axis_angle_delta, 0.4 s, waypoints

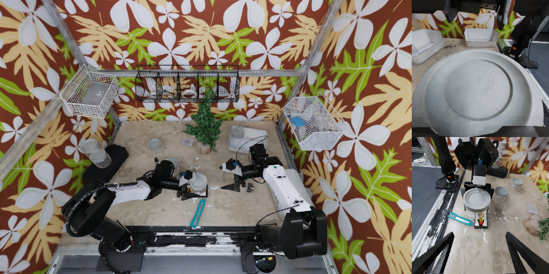R 223 -132 201, 3 88 -47, 100 0 6, 89. L 214 -15 116, 0 -93 -37, -100 -1 2, 76. Camera -119 -57 906, 63 0 -78, -1 -100 0

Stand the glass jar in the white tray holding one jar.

right position: -1.0 0.7 -1.5; rotation: -0.26 0.95 -0.19 5.2; gripper: 8.9
left position: 0.1 -1.2 0.3; rotation: -0.77 -0.59 -0.23 1.4; gripper: 6.0
